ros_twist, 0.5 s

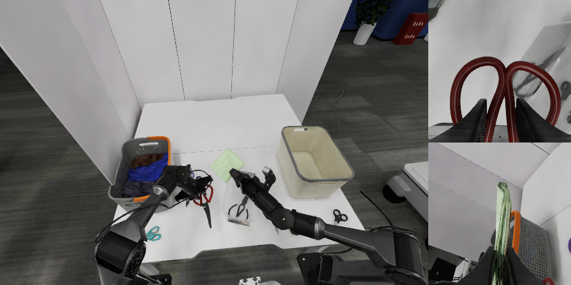R 297 -17 353, 84 53 -10, 15 -41 -90, 7. L 300 118 207, 14 -32 -94, 31 -89 34, 25. Camera -94 70 936, 69 -3 -73, -7 -100 -3

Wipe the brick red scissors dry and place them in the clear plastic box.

right_twist: {linear: {x: 0.049, y: -0.068, z: 0.006}, angular: {x: -0.10, y: -0.06, z: -0.20}}
right_gripper: {position: 0.000}
left_twist: {linear: {x: 0.000, y: -0.027, z: -0.001}, angular: {x: 0.10, y: -0.15, z: -0.51}}
left_gripper: {position: 0.000}
